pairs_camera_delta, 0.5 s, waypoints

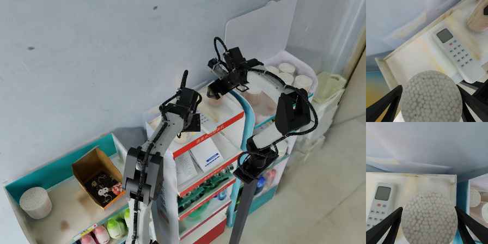R 144 -137 1352, -42 24 88, 71 -51 48, 94. L -10 12 1219, -4 13 99, 100 -4 5, 94. Camera 1097, 0 -68 -73

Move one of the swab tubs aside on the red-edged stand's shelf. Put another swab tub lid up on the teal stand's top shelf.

R: position x=-1 y=+2 z=+5 rotation rx=-0.8 ry=+1.4 rz=+0.1 | L: position x=+4 y=-1 z=-1 rotation rx=+0.0 ry=+1.1 rz=-0.2
